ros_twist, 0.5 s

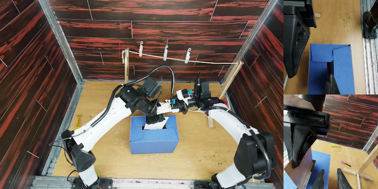R 313 -54 300, -14 99 -8, 98 15 17, 24. L 242 -33 292, 6 -60 -80, -100 -4 -4, 1. Camera -101 53 893, 63 2 -78, 3 -100 0

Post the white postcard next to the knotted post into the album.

right_twist: {linear: {x: 0.000, y: 0.000, z: 0.000}, angular: {x: 0.00, y: 0.00, z: 0.00}}
right_gripper: {position: 0.024}
left_twist: {linear: {x: 0.004, y: 0.004, z: -0.023}, angular: {x: -0.01, y: 0.00, z: 0.01}}
left_gripper: {position: 0.000}
